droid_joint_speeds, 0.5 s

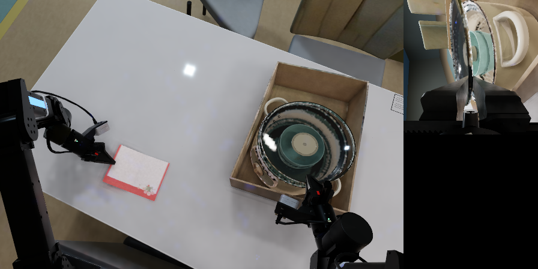R joints -3 109 19 66 -21 -104, 374 -211 183, 85 30 -43, -40 -15 -90, 6. L joints 33 157 88 -54 37 49, 290 332 24, -6 -70 -71, 2 71 -71, 24. Camera 147 -7 919, 33 11 -94, 31 -95 0

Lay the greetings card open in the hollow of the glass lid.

[-0.02, 0.04, 0.01, 0.00, -0.02, -0.01, 0.78, -0.07, 0.02, -0.02, -0.17, 0.21, 0.10, 0.78]
